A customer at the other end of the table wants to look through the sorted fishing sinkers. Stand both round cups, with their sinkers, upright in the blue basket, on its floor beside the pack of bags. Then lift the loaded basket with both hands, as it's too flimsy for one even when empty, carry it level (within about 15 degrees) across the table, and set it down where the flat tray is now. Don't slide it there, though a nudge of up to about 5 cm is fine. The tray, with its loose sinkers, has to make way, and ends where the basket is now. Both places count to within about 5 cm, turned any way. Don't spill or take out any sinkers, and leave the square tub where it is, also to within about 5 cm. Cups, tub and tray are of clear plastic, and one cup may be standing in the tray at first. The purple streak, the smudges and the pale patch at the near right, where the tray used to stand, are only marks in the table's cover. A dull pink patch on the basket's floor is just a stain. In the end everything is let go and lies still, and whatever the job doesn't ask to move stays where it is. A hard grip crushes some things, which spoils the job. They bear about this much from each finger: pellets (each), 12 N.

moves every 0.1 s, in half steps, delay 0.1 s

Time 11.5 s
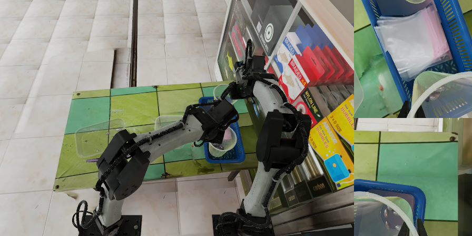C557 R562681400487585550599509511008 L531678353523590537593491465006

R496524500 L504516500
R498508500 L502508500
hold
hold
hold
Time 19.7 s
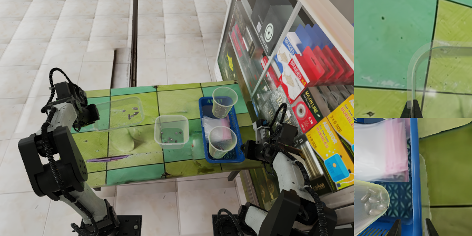C557 R568692341475582551595532494026 L412686373505589545595482526001

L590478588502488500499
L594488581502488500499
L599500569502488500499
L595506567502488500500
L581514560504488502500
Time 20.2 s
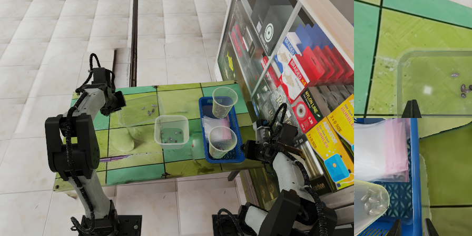C557 R568692341475582551595532494026 L435687388507590543595480526000

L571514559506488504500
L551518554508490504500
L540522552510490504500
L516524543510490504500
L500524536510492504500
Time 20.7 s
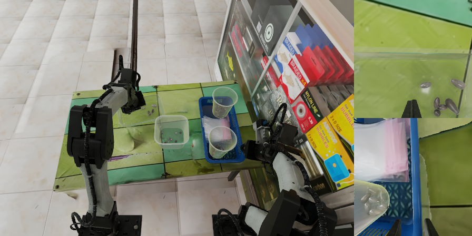C557 R568692341475582551595532494026 L451696394506591541594481528000

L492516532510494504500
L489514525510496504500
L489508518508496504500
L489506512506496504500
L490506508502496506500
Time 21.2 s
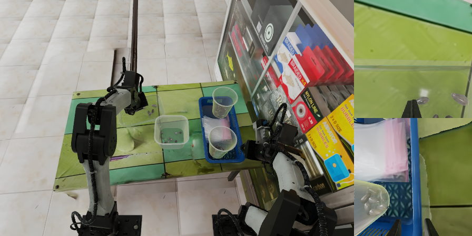C557 R568692341475582551595532494026 L452700398505589545593480529000

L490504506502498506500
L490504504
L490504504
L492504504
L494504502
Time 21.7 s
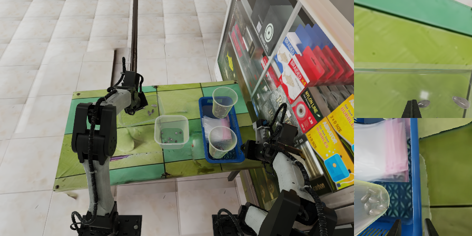C557 R568692341475582551595532494026 L451700398504589546593481530000

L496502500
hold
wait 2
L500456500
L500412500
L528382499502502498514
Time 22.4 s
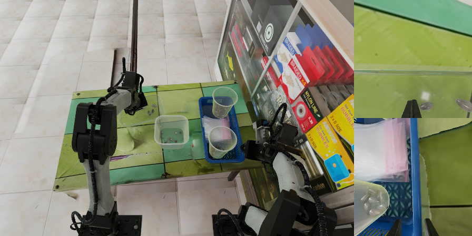C557 R568692341475582551595532494026 L450700398502589545593482531000

L556358503506506498506
L606370497510510496500
L647386491512512497500
L665410488512512495508
L667420492514512495508
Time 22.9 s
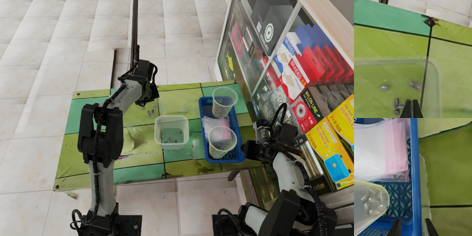C557 R568692341475582551595532494026 L468685400506588548596481522003

L658434499516510493510
L652454501516510495506
L649492485512512495509
L650512471514514495507
L634524470516512493507
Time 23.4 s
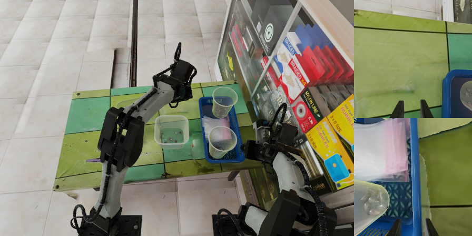C557 R568692341475582551595532494026 L504678398516583554597478505019

L615532475518510493500
L570544495512502495500
L537548514508498494500
L511528523506494494500
L499508520506492494500
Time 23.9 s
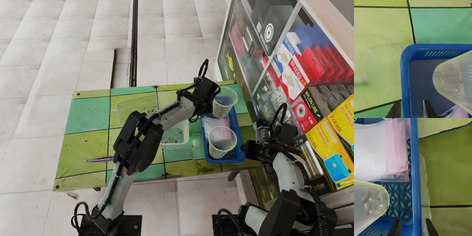C557 R568692341475582551595532494026 L524687392522579557597477494024

L495494516506492494500
L495490514504494494500
L494494510502494496500
L494492510502494496500
L494494510502496498500
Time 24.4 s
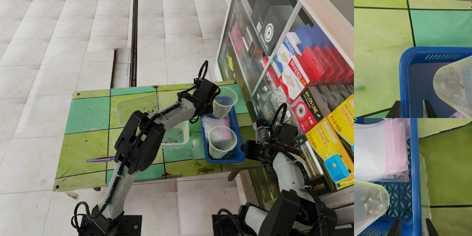C557 R568692341475582551595532494026 L524688393523578559597475495024

L494494508
L496496506
L498496502
L502496500
L502496500
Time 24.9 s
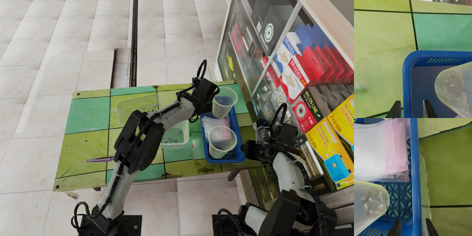C557 R568692341475582551595532494026 L523688394522577559597475497024

hold
L502496500
L502496500
L502496500
hold
L502496500
hold
R494520506 L506516508
R487540511 L509536516500498498500
R481556515 L513552523
R479572515 L517564527
R487560515 L515548525
R493544516 L515526525
R497526514 L513504521506500496500
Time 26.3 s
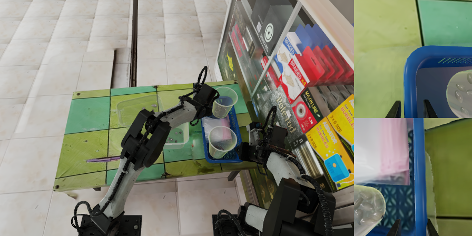C557 R565700343475583550595532496026 L525698396521579558597477497024

R496520508 L511494519506500496500
R496518502498502502495 L507494514504498496496
R494520496496502502495 L505500512
R494522494494502504494 L504502510502500498494
R494522494494502504500 L504504508
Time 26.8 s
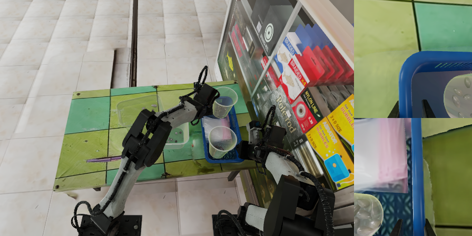C557 R565701345476582552595531496021 L526698397522578559597475497020

R496520494496502502494 L502504506500500498495
R496512496 L502502506
R498504498500500500484 L500500504500500500483
R500500502500500500486 L500500502500500500485
R502462510500498500489 L506464506
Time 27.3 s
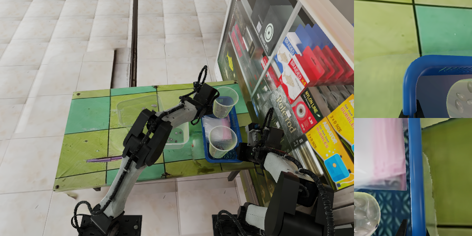C557 R565704344476583551594532493011 L526699399522577560597474498004

R505426518502496500489 L507426514
R503392526502494500489 L503392520500500500500
R497370528504492500490 L495372522
R471372521502484502490 L460382504500492502496
R447388510498476502490 L429404487494488504496
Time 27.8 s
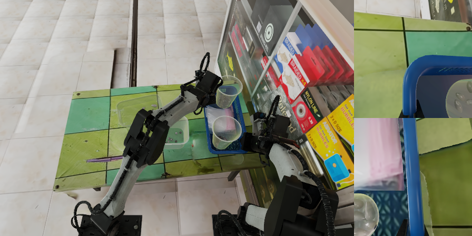C557 R567690350478582552595530492010 L527683404522575562596472499004

R446426493496478506490 L433444477492490506496
R458446492500482506490 L451456478496494506496
R474462493504484506490 L473466481
R478466491504486506490 L479470483
R480464495506486504490 L481466485
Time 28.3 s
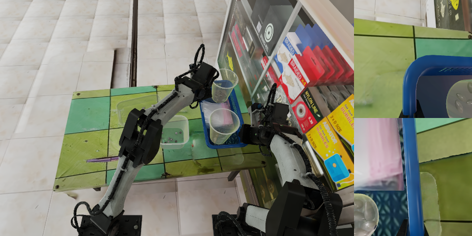C557 R563683351476585547595530494010 L521678403519578560596473504004

R480464497508486504490 L481464487
R482466501510486504490 L484462493
R486470503510488502490 L490466498
R488478503508490502490 L496478502
R490488502506492502490 L500494500
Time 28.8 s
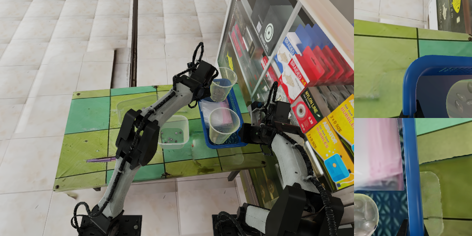C557 R562680350474584548595531497010 L518674402517577562596474506004

R490498500502494502490 L502506500
R492500500502494502490 L502510500
R492500500502494502490 L504510500
R492500500 L504510500
R494498500 L504508500
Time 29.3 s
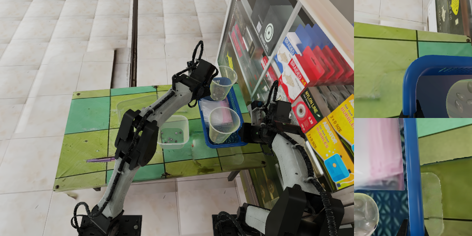C557 R562679350473584548595531498010 L518673402517577562596474506004

R494500500 L504508500
R494500502 L502508500
R496498502 L502508500
R496498502 L502508500
R498498504 L502506502
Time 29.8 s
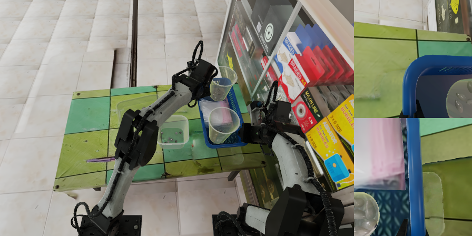C557 R561679350472584548595532500010 L518673402517577562597474505004

L502504502
L502504502
L502504500
L502504500
L502504500
L502504500
L502504500
L502504500
L502504500
R474500497 L474502495
R450500492500498500490 L444500491500498500496
R409500486 L401498483500496500496
R385492487504498498490 L379484482504496500496
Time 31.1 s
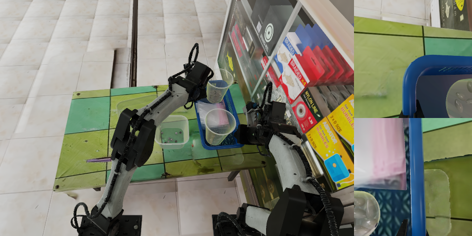C557 R556681348471585545595532501010 L512676400516579560597475507004

R374486488508498498490 L367476484508496498496
R376486492510500496490 L368474488510496496496
R378490492510500496490 L372476490510498496496
R378492492510502494490 L376478490510500496496
R378492494512502495490 L374478490512498495496
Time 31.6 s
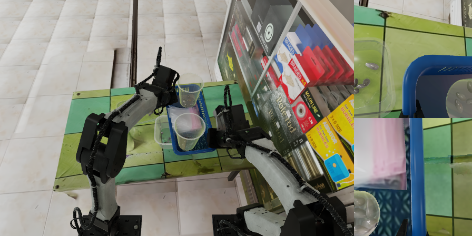C557 R529681343467585541594533505011 L483677393512580558596476512004

R374494500512500495490 L368480492512498497496
R372492504512500495490 L366478496512496497496
R373486510512500495490 L368470502516496497496
R373484510514500495490 L368466502518496497496
R373484508514500497490 L368468500518496497496
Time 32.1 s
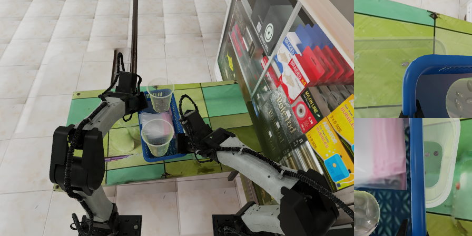C557 R502682339466586539594533511011 L453679385510582557595476518004

R373488508514500497490 L370470500518496499496
R375492508514500497490 L370474500518496501496
R379502510514498499490 L370482500518494501496
R381510512514498499490 L372490498518492501496
R387520519516496499490 L374498500520490503496
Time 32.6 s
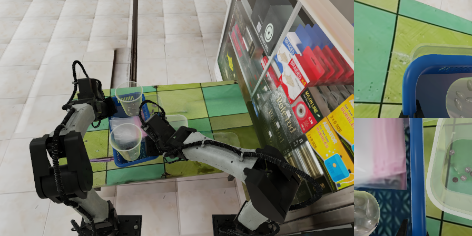C557 R476684337463586535593533519011 L424682378506582557593475526004

R389528523516494499490 L376508502520488503496
R395542527516494499490 L382522506520488503496
R397552529514494499490 L383534510518488503496
R406560530514496499490 L397542513516490503496
R417562528514496499490 L409544516518492503496
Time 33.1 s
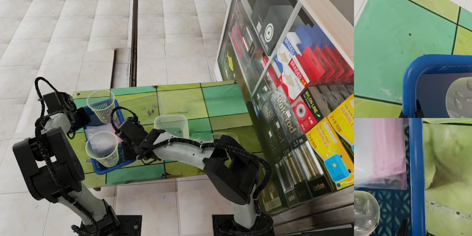C557 R454694336458585530589533532011 L396690370498581558589475538004

R447554528514502499490 L445536523518496503496
R469548527514506499490 L473528531518500503496
R487526525514512501490 L492506538518504505496
R493514526514512501490 L496496536514504505496
R495508524512512501490 L498496532512504503496
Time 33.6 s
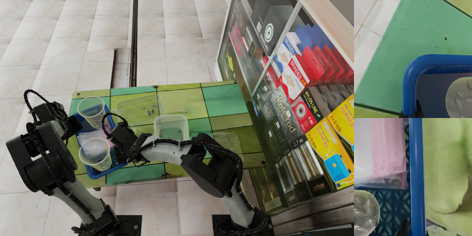C557 R446703337456585528587532537010 L387699368495580560587474542004

R495506522512512501490 L497496530510502502496
R495506522512512501490 L497496530510502502496
R495506522512512499491 L499496530510502502496
R497502520510512498491 L497494526508502502496
R497502520510510500491 L497494524508502502496
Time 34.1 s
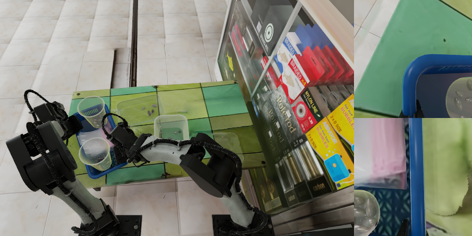C557 R446704338456585529587532537010 L387699369496579561587473541004

R497502518510510500491 L497494524508500504496
R497502518510510500491 L497494522506500504496
R499502516508508498491 L497496518
R501504514506506498491 L497498516
R502504510504504498491 L499498512
